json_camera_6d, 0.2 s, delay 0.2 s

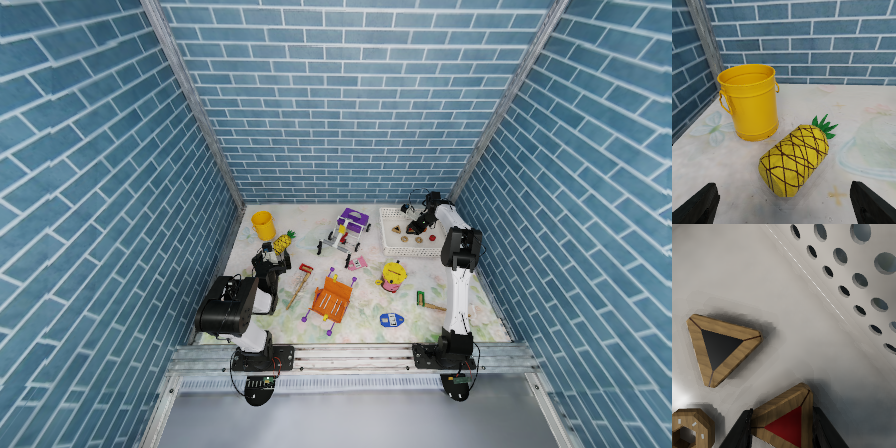R 373 27 1097, -32 38 87, 67 -56 49, 41. L -258 118 898, -14 -60 78, 99 -8 12, 92. Camera 864, 1 -65 -76
{"right": {"position": [0.373, 0.027, 1.097], "rotation": [-0.670, -0.738, 0.077, 0.671, -0.558, 0.488], "gripper": 0.041}, "left": {"position": [-0.258, 0.118, 0.898], "rotation": [0.012, -0.794, -0.608, 0.990, -0.077, 0.120], "gripper": 0.092}}

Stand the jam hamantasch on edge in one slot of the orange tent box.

{"right": {"position": [0.370, 0.004, 1.066], "rotation": [-0.673, -0.738, 0.054, 0.663, -0.570, 0.485], "gripper": 0.031}, "left": {"position": [-0.249, 0.116, 0.894], "rotation": [0.008, -0.812, -0.583, 0.993, -0.062, 0.099], "gripper": 0.092}}
